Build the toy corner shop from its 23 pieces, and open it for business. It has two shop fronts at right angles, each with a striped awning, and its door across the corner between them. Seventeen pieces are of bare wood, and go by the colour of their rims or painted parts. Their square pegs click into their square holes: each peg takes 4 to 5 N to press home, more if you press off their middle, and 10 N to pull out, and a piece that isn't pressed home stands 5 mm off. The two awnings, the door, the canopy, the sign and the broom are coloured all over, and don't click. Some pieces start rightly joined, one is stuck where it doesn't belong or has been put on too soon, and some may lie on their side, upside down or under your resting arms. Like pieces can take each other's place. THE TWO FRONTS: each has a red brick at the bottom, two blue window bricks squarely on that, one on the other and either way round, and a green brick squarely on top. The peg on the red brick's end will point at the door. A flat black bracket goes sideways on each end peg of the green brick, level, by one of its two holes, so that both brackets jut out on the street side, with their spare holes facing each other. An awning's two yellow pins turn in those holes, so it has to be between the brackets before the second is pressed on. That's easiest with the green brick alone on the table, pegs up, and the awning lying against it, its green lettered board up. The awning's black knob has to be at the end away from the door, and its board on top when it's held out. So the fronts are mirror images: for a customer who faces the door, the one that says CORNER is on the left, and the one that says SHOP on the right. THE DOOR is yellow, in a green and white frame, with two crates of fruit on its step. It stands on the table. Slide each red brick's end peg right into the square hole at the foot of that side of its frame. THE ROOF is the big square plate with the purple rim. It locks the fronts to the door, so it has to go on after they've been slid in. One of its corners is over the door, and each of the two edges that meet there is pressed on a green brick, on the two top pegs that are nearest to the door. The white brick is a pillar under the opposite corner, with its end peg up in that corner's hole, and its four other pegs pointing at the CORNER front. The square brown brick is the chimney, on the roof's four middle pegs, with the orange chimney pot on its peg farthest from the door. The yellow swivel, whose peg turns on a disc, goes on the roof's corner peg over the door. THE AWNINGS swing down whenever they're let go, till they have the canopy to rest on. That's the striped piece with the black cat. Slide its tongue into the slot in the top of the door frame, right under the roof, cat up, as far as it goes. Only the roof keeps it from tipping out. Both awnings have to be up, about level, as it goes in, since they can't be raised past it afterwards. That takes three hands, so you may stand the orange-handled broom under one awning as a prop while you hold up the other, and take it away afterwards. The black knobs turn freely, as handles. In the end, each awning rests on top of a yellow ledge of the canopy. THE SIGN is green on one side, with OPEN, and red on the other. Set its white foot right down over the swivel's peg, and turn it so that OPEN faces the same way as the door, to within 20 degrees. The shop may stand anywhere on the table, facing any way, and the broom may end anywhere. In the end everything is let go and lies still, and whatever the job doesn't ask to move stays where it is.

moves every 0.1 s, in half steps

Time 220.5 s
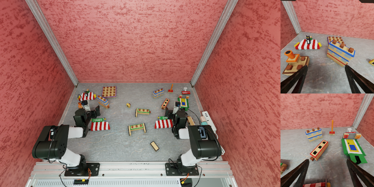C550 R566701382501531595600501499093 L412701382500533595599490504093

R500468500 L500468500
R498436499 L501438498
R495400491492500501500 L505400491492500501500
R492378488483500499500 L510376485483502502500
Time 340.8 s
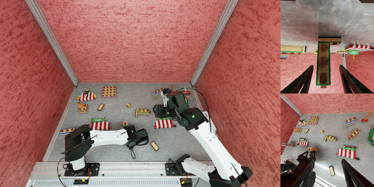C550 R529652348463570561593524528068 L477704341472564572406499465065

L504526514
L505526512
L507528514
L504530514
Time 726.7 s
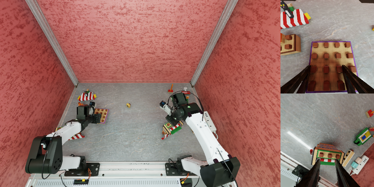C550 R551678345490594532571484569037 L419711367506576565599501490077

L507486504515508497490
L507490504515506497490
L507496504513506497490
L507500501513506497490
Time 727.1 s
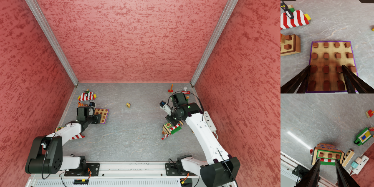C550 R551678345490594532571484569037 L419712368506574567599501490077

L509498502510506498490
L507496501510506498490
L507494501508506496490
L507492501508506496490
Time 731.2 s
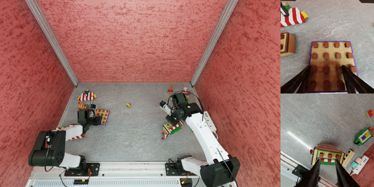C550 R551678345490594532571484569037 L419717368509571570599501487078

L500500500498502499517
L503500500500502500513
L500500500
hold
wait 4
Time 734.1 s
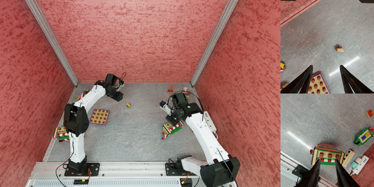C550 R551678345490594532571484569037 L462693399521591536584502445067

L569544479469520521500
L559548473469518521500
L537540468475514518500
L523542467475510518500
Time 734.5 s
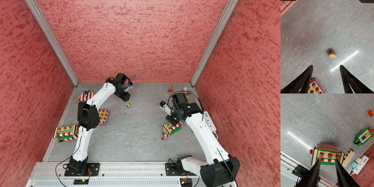C550 R551678345490594532571484569037 L473699400519595525578501437067

L513540466476508516500
L515540473479506516500
L513542469479506516500
L511536468480506515500
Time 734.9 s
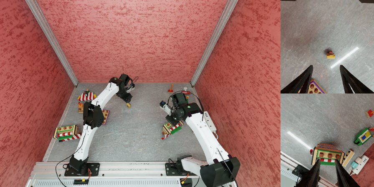C550 R551678345490594532571484569037 L475703399516597519576500435067

L506530471484504513500
L500528474488504511500
L498528477490502509500
L498532480490502509500
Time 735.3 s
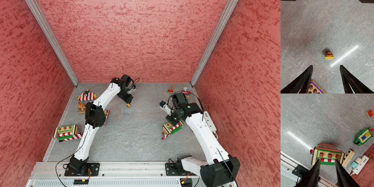C550 R551678345490594532571484569037 L476705399515598516575500434067

L500536482490502509500
L500534482490502509500
L500532482491502508500
L500524482492502509500
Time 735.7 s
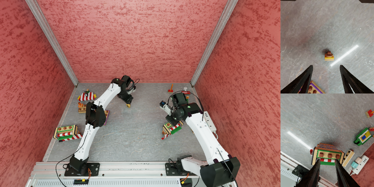C550 R551678345490594532571484569037 L476707398514598515575499434067

L500522482494502508500
L501516483494502508500
L501516483494502508500
L500510484495502506500
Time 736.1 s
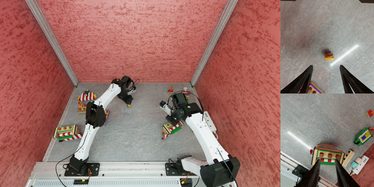C550 R551678345490594532571484569037 L476708398514598514575499434067

L501510483495502506500
L501510483495502506500
L500512484495502506500
L500510484495502506500
L500508484495502506500
L500510484495500506500
L500508484495500506500
L500508484494500508500
L500510484494500508500
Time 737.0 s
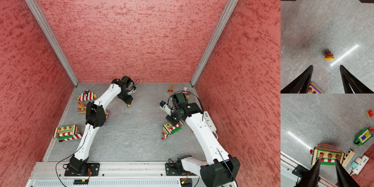C550 R551678345490594532571484569037 L476708398514598515575499434067

L504524483495502506500
L507542482494502508500
L505542481494502508500
L509530486498502506500
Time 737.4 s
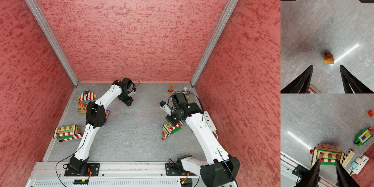C550 R551678345490594532571484569037 L476712398513598513575499434067

L509528492
L506524489
L506520492
L505524488496500505500
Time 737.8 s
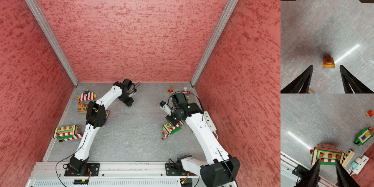C550 R551678345490594532571484569037 L477715398513598514575499434067

L505524488496502505500
L504528485495502506500
L504530485495500506500
L504530485495500506500
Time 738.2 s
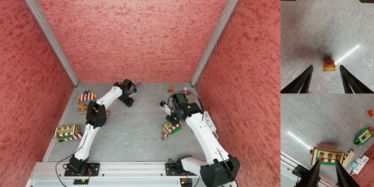C550 R551678345490594532571484569037 L478716399514598515575500434067

L503528484494500508500
L503522484494500508500
L501520483494500508500
L501520483492500506500
L501520483492500506500
L501520483494500508500
L500520484494500508500
L500520484494500508500
L500520484492500506500
L501518483492500506500
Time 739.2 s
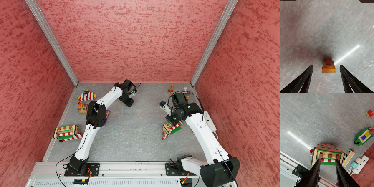C550 R551678345490594532571484569037 L478717399514598515575500433067

L500518484494500508500
L500518484495500506500
L500516484495500506500
L500516484494500508500
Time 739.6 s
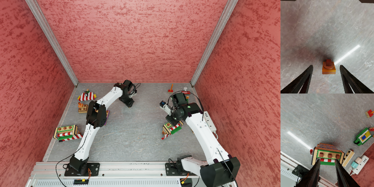C550 R551678345490594532571484569037 L478718399514598515575500433067

L500514484494500508500
L500512484495500506500
L501512483493500505500
L501514483495500506500
L500514484494500508500
L500514484494500508500
L500512484494500508500
L501512483492500506500
L501512483492500506500
L500514482492500506500
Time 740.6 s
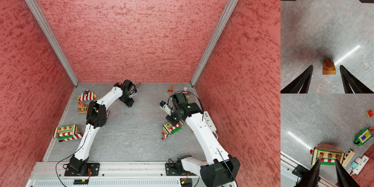C550 R551678345490594532571484569037 L478718399514598515575500433067

L500514482494500508500
L500514482494500508500
L498516480492500506500
L498516480492500506500
L498516480492500506500
L498516480492500506500
L498516480492500506500
L498516480492500506500
L498516480492500506500
L498516480492500506500
L498516480492500506500
L498514483494500508500
L496514486495500506500
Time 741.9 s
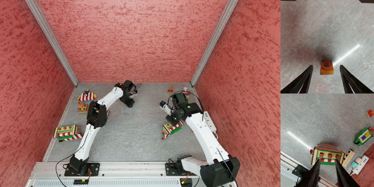C550 R551678345490594532571484569037 L479718398513598514574500433067

L495510493
L494506498
L494502501
L497502500
L497502500
L497502500
L497502500
L496502502
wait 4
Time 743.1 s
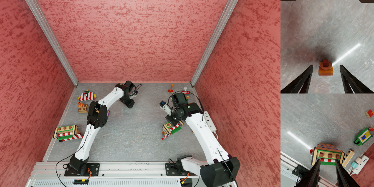C550 R551678345490594532571484569037 L479719397511599513574500432067

hold
hold
L499498502500498500460
L502496501500500500460
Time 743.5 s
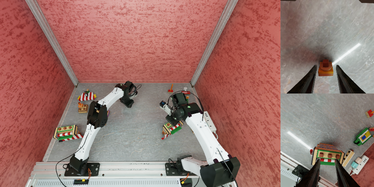C550 R551678345490594532571484569037 L478720397511599512574500433040

L502496501500500500470
L500496503501500498487
L500496503501500498488
L500496503501500498488
L502496501
L502496501
L502496501
L502496501
L502496501
L502496501
L502496501
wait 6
L500466503
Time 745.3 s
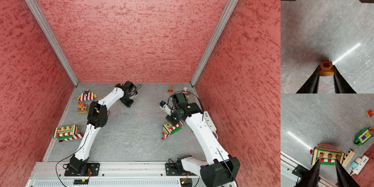C550 R551678345490594532571484569037 L478720397511599512574500433030

L503434505
L513426522514498493490
L518442525523498488490
L522482524528496485490
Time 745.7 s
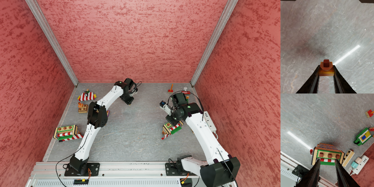C550 R551678345490594532571484569037 L479715398512598515575501433030

L534480541540494476490
L549460559558492465490
L557444569567492460490
L560438563573492456490
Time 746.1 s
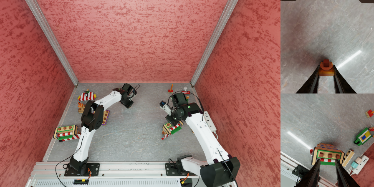C550 R551678345490594532571484569037 L480720397519594529577503437030

L556440557571492455490
L549440541570492454490
L543438530567492454490
L532434511565492453490
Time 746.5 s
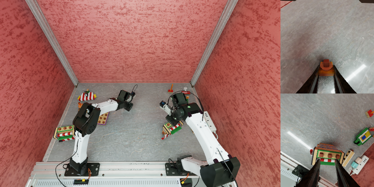C550 R551678345490594532571484569037 L482719397531579553581507442030

L527428496562494453490
L518420476561496452490
L513414472556498455490
L512412486548498462490
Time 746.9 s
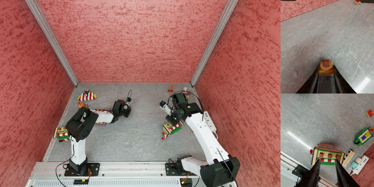C550 R551678345490594532571484569037 L480719389540562567584505446030

L511408496545498465490
L513406500542498468490
L510406498540500468490
L513408500537500471490
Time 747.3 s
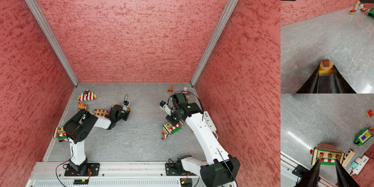C550 R551678345490594532571484569037 L479718384545552573585502447030

L513412506533500476490
L514424512529500480490
L516436516525500482490
L514448514523500485490
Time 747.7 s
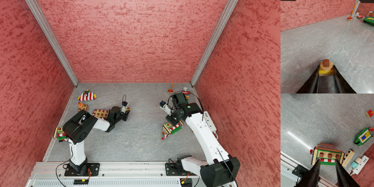C550 R551678345490594532571484569037 L479714384547545576585501447030

L514460512520500488490
L511472509516500490490
L511476509515500492490
L509478510512500492490
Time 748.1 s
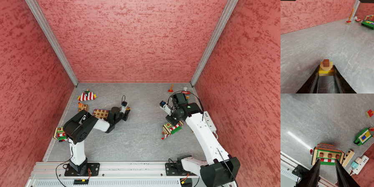C550 R551678345490594532571484569037 L479713384548541578585501447030

L509478510511500493490
L509476510511502493490
L509476510511502493490
L511478509511502493490
L509478510509500495490
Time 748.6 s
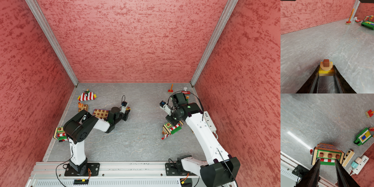C550 R551678345490594532571484569037 L479713384548541578585501447030

L508478509509500495490
L508478509509500495490
L508480509509500495490
L509480508509502495490
L509480508509502495490
L509480508509502495490
L509480508509502495490
L509478508509500495490
L509482508508500496490
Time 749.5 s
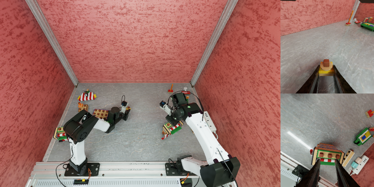C550 R551678345490594532571484569037 L480712384548539579585501447030

L508486506505500497490
L506490505
L505490507
L505490507
L505490507
L505490507
L505490507
L505490507
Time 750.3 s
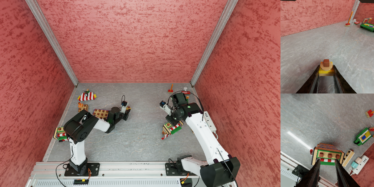C550 R551678345490594532571484569037 L480712384549538579585501447030

L503490505
L505490504
L505492504
L505492504
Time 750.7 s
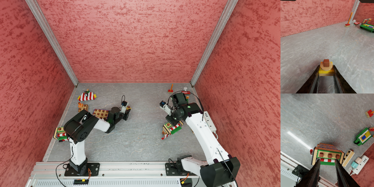C550 R551678345490594532571484569037 L480711385549537579585501447030

L502494504
L502494504
L502494504
L502494504
L502496504
L502494504
L502496504
L502494504
L502494504
L502506504
L502516504
L500526503
L500526503
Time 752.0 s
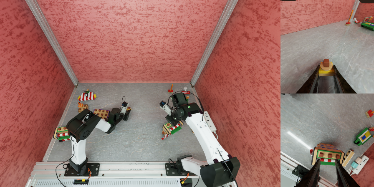C550 R551677345490594532571484569037 L480715385549538579585501447030

L500514503
L500510503
L500508503
L499510502
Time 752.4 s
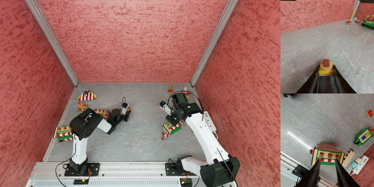C550 R551677345490594532571484569037 L481718385549537579585501447030

L500512500
L500510500
L497510500
L498510499
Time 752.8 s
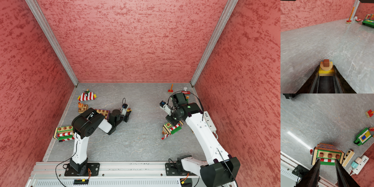C550 R551677345490594532571484569037 L481720385549537579585501447030

L498508499
L498504499
hold
hold
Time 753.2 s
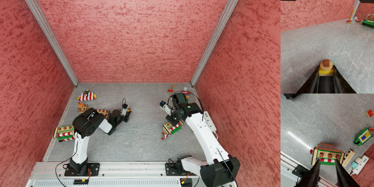C550 R551677345490594532571484569037 L481720385549536579585501447030

L498504499
hold
L498504499
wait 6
L498502499500500500528
L498502499500500500528
L498502499500500500520
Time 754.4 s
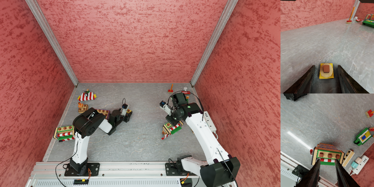C550 R551677345490594532571484569037 L481720385549536579585501447056

hold
hold
hold
L500470500
L503440503
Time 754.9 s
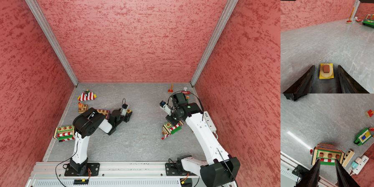C550 R551677345490594532571484569037 L480720385549537579585501447057

L512430517493500505500
L522420534489500507500
L532454552477500515500
L535500555462500523500
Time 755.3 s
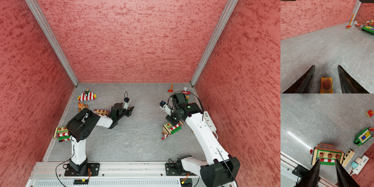C550 R551677345490594532571484569037 L485708393548539578585501447057

L527532543450500532505
L517556530444500536505
L502572507435500540500
L494570492434500542500
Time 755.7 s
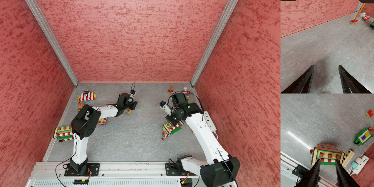C550 R551677345490594532571484569037 L491709402542559569585501447061

L485554477435500540500
L479540469438500540500
L469530453438500537505
L462524442437500538505
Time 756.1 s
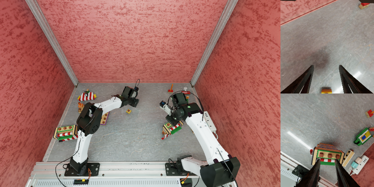C550 R551677345490594532571484569037 L492711403532579553585501447064

L454518428437500538500
L447512420437500538500
L439508408437500538500
L439504405441500537500
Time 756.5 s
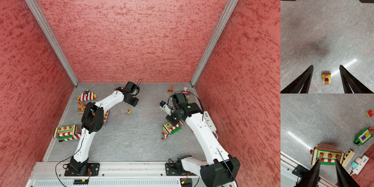C550 R551677345490594532571484569037 L488709397520592533585501447066

L445504413449500530500
L447504420457500527500
L454504428462500523500
L459500437468500520500
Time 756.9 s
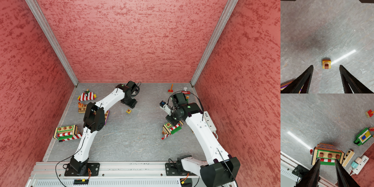C550 R551677345490594532571484569037 L483709389510598518585501447066

L465496448473500517500
L472496459478500513500
L478502466482500509500
L482510472485500508500
